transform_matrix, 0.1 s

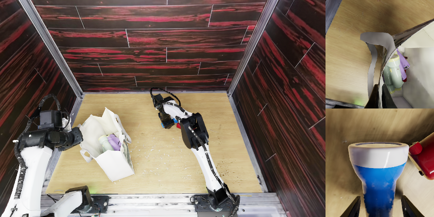R 452 -86 20, 15 -8 -99, -90 -42 -10, 59. L 233 324 234, 48 -3 -88, 36 -90 23, 4. Camera -119 -59 886, 63 0 -78, -1 -100 -1
right matrix: 0.404 -0.903 0.146 0.452 -0.905 -0.418 -0.080 -0.086 0.134 -0.100 -0.986 0.020; gripper: 0.059
left matrix: 0.802 0.359 0.478 0.233 0.425 -0.904 -0.034 0.324 0.420 0.231 -0.878 0.234; gripper: 0.004

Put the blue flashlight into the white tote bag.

right gripper: 0.056
left matrix: 0.801 0.359 0.479 0.233 0.426 -0.904 -0.034 0.324 0.421 0.231 -0.877 0.234; gripper: 0.000
